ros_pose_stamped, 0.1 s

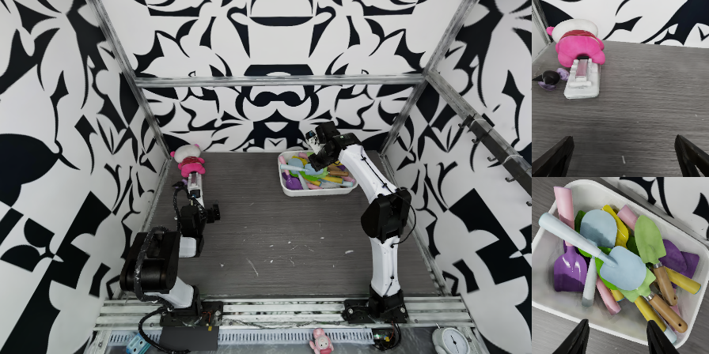R 510 -162 193, 48 3 -88, 43 -88 20, 54. L 386 310 82, 92 1 -38, 3 -100 6, 95. Camera -118 63 895, 62 -1 -78, -1 -100 0
right_pose: {position: {x: 0.5104, y: -0.1622, z: 0.1931}, orientation: {x: 0.939, y: 0.239, z: 0.244, w: 0.046}}
right_gripper: {position: 0.0537}
left_pose: {position: {x: 0.3860, y: 0.3102, z: 0.0824}, orientation: {x: 0.831, y: 0.028, z: 0.555, w: 0.015}}
left_gripper: {position: 0.0954}

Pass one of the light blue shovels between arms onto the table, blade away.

right_pose: {position: {x: 0.5270, y: -0.1364, z: 0.1800}, orientation: {x: 0.858, y: 0.437, z: 0.243, w: 0.116}}
right_gripper: {position: 0.0496}
